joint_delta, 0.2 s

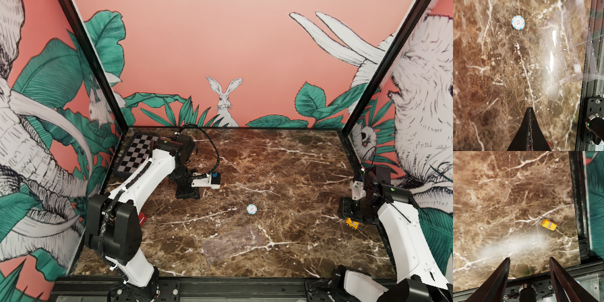R joints -15 63 53 -65 0 -1, 209 -359 141, 26 -7 -96, -25 -97 1, 60. L joints -18 95 81 -75 20 70, 266 158 152, -9 -33 -94, -99 -1 10, 0. Camera -124 67 878, 64 -1 -77, 0 -100 2

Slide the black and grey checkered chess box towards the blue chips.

R500500500500500500499 L549462494580505392500
